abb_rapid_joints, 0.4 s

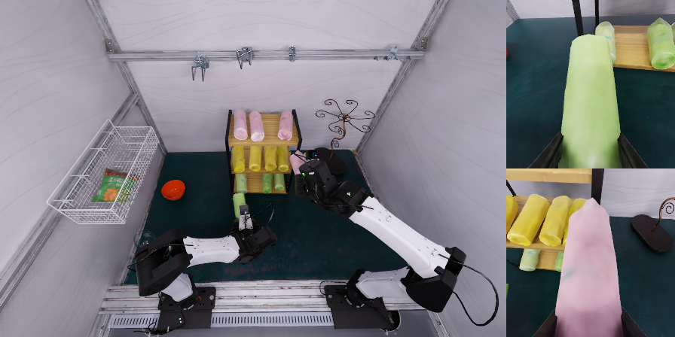R joints 42 76 81 -47 29 26, 321 -124 308, 80 7 -59, 7 -100 -2, 45. L joints -64 88 41 -15 -60 -54, 262 106 111, 88 18 -43, 16 -98 -8, 42. Camera -133 60 892, 65 0 -76, -1 -100 -1
T_ROB_R: MoveAbsJ [42.2,76.4,80.9,-47.5,29.0,25.7], vmax, fine, tool0;
T_ROB_R: g_MoveTo 44.7;
T_ROB_L: MoveAbsJ [-63.7,87.9,40.9,-15.0,-60.2,-54.0], vmax, fine, tool0;
T_ROB_L: g_MoveTo 42.2;

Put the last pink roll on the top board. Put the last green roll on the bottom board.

T_ROB_R: MoveAbsJ [51.3,84.8,95.5,-57.5,42.8,34.3], vmax, fine, tool0;
T_ROB_R: g_MoveTo 0.0;
T_ROB_L: MoveAbsJ [-61.5,92.8,38.4,6.9,-57.8,-41.4], vmax, fine, tool0;
T_ROB_L: g_MoveTo 0.0;
